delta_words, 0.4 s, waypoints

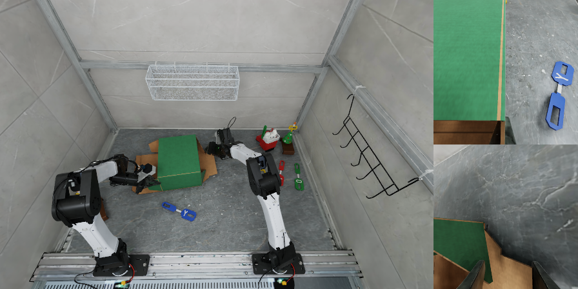R -23 841 666, -56 70 44, 81 58 12, 47. L -256 792 435, 86 49 13, 16 -3 -99, 2. Camera 876, 2 76 65, 100 -2 0

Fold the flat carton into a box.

R left 18 up 5 near 8 ccw 1 tipleft 1 open 1 L right 1 down 10 near 2 cw 1 tipleft 2 close 2
